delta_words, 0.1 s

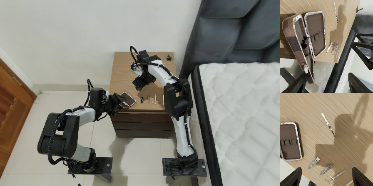R 13 805 595, -17 97 17, 74 1 67, 84. L -103 817 477, 67 56 49, 42 -83 37, 71. Camera 1374, 0 83 56, 100 0 0

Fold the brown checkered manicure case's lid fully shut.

R right 0 open 1 L right 12 up 15 away 16 tipaway 1 ccw 2 tipleft 1 open 1
